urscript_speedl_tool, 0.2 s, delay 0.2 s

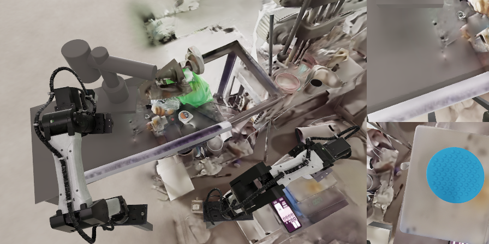R 490 812 285, 36 89 27, 58 1 -81, 94. L -314 665 380, 0 88 48, 100 -2 3, 94. Camera 967, -1 86 50, 100 1 0

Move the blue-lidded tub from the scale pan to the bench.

speedl(in_tool([0.005, 0.019, 0.019, -0.02, 0.01, 0.07]), a=5) # right
rq_move(0) # right
speedl(in_tool([0.000, 0.000, 0.000, 0.00, 0.00, 0.00]), a=5) # left
rq_move(0) # left
